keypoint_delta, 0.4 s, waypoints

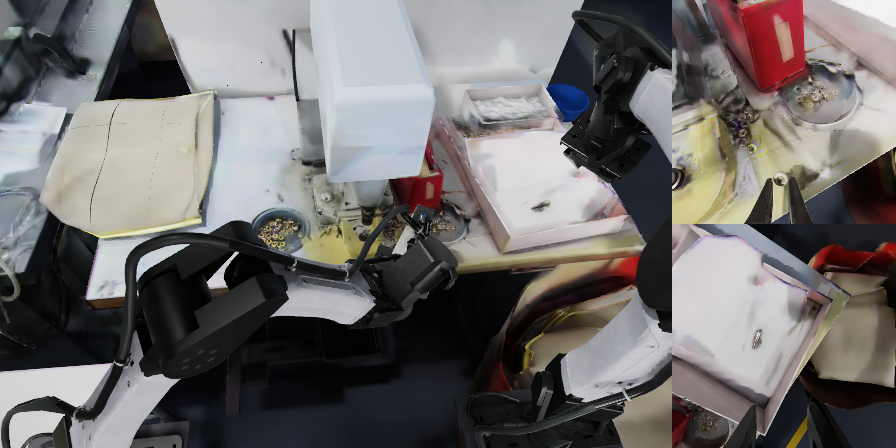R 419 526 492, 33 91 26, 64 -2 -77, 34. L 136 678 427, 27 56 78, 93 5 -36, 10. Camera 716, 1 81 59, 100 -1 0

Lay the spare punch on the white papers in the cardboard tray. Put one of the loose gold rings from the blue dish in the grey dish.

R500500501498501503503500495 L575494580497505499505508494
